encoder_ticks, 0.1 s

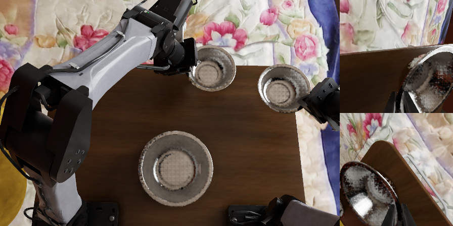R joints -31 83 52 -47 -23 13, 274 -312 81, 36 25 -90, -59 -68 -43, 11. L joints -29 115 87 -44 19 -35, 365 -32 72, 9 -42 -90, 2 -91 42, 11. Camera 55 4 719, 28 1 -96, 2 -100 -1
1695,2997,2642,1516,1787,2200,11,1715,3355,3037,1548,2267,1654,11

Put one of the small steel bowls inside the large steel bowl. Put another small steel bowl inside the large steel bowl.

1694,2986,2660,1497,1775,2202,0,1715,3336,3047,1543,2275,1658,0
